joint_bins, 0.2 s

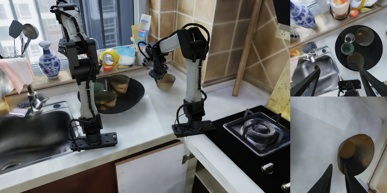R joints 19 98 67 -39 14 -21, 371 -150 279, 38 -13 -91, 54 -78 33, 28. L joints 12 77 98 -83 6 18, 280 271 503, 47 -1 -88, -12 -99 -5, 93. Camera -756 150 898, 83 -16 -53, -19 -98 0

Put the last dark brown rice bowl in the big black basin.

128 130 125 133 128 128 79 128 128 128 128 128 128 255
